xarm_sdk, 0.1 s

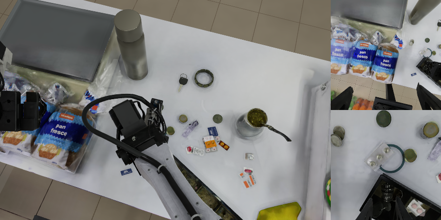R 319 95 64, 29 6 -95, 7 -100 -5, 31. L 254 323 309, 42 9 -90, 25 -97 2, 92. Camera 153 -4 782, 35 11 -93, 30 -96 0
right.set_servo_cartesian([319.1, 95.3, 63.6, -177.3, -17.2, 3.4])
right.set_gripper_position(288)
left.set_servo_cartesian([254.3, 322.7, 308.7, 178.9, -25.4, 14.9])
left.set_gripper_position(850)

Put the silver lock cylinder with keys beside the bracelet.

right.set_servo_cartesian([316.3, 93.6, 45.8, -179.2, -15.4, 4.0])
right.set_gripper_position(293)
left.set_servo_cartesian([254.3, 322.7, 308.7, 179.0, -25.4, 14.8])
